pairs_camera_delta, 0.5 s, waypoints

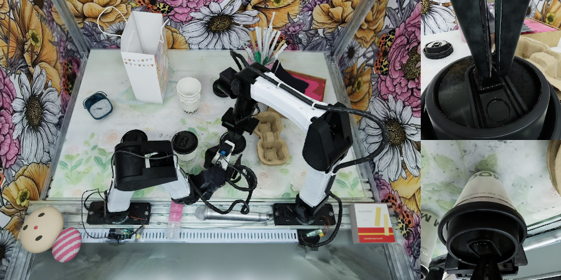R 79 -4 846, -14 67 72, 87 44 -24, 4. L 67 41 905, 49 -64 60, 86 47 -20, 77. Camera 889, 2 -46 -89

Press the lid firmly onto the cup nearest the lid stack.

R: position x=-1 y=-18 z=-29 rotation rx=+0.1 ry=-0.3 rz=+0.1 grip=-1 | L: position x=+0 y=+0 z=+0 rotation rx=-0.5 ry=-0.1 rz=+0.1 grip=-1
